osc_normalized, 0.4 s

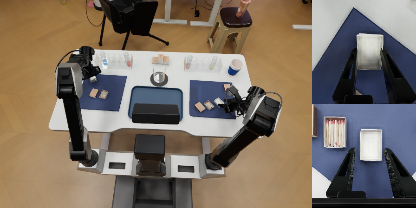R 299 -386 42, 53 40 -74, 59 -81 -1, 43. L 464 379 33, 35 22 -91, 53 -85 0, 33. Camera -177 -21 909, 47 1 -88, 2 -100 1

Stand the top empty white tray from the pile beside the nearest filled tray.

[-0.085, -0.059, 0.263, 0.002, 0.004, 0.003, 0.09, -0.017, -0.016, 0.114, -0.002, 0.009, -0.012, 0.35]
